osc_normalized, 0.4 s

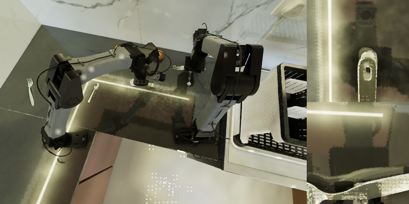R 355 -328 13, 8 -1 -100, -20 -98 0, 37. L 284 -70 25, 0 -13 -99, -99 16 -2, 12. Camera -40 -99 676, 31 -2 -95, -3 -100 1

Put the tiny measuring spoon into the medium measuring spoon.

[0.000, -0.001, -0.006, 0.006, -0.007, 0.000, 0.38, -0.002, -0.002, 0.001, 0.003, -0.008, 0.000, 0.36]
